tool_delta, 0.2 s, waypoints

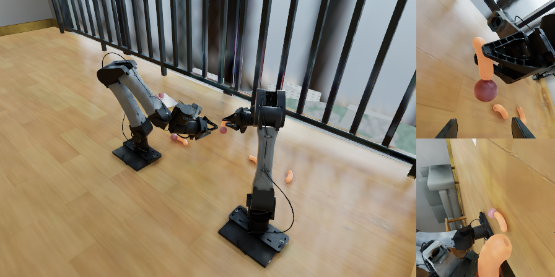R 85 676 1076, -88 33 34, 29 94 -16, 20. L 24 673 1007, 84 34 41, 51 -77 -39, 55. Camera 788, 1 58 81, 100 -1 0

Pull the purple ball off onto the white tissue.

R502492497502501498480 L502500500500502499501
